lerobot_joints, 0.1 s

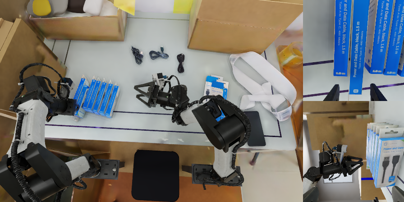R joints 34 121 44 76 -44 90, 321 91 126, 21 98 -1, -3 -1 -100, 93. L joints 31 82 54 -51 12 35, 251 376 95, 26 -8 -96, -10 -99 6, 40. Camera 45 20 817, 33 1 -94, 5 -100 0
{"right_j1.pos": 34.0, "right_j2.pos": 121.2, "right_j3.pos": 44.1, "right_j4.pos": 75.8, "right_j5.pos": -44.1, "right_j6.pos": 90.3, "right_grip.pos": 99, "left_j1.pos": 31.2, "left_j2.pos": 82.1, "left_j3.pos": 54.0, "left_j4.pos": -51.4, "left_j5.pos": 11.7, "left_j6.pos": 35.2, "left_grip.pos": 43}

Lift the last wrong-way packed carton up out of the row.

{"right_j1.pos": 34.0, "right_j2.pos": 121.2, "right_j3.pos": 44.1, "right_j4.pos": 75.8, "right_j5.pos": -44.1, "right_j6.pos": 90.3, "right_grip.pos": 100, "left_j1.pos": 34.7, "left_j2.pos": 78.7, "left_j3.pos": 50.1, "left_j4.pos": -49.9, "left_j5.pos": 16.0, "left_j6.pos": 40.2, "left_grip.pos": 45}
